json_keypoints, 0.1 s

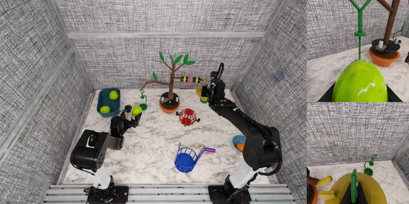R 528 -261 256, 93 -14 -35, -13 -99 5, 8. L 417 182 147, 88 -47 -12, -47 -88 0, 61. Camera -123 70 887, 64 0 -77, 0 -100 -1
{"right": {"points": [416.7, -244.2, 298.2, 529.7, -246.9, 255.7, 526.2, -274.4, 257.2]}, "left": {"points": [312.1, 238.5, 160.9, 398.2, 146.6, 146.8, 436.4, 218.2, 147.0]}}

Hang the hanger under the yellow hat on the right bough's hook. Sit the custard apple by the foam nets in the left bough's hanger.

{"right": {"points": [420.9, -242.4, 308.8, 535.6, -248.3, 272.5, 532.7, -269.2, 272.9]}, "left": {"points": [311.7, 237.8, 164.8, 399.8, 149.2, 152.8, 434.5, 214.4, 153.2]}}
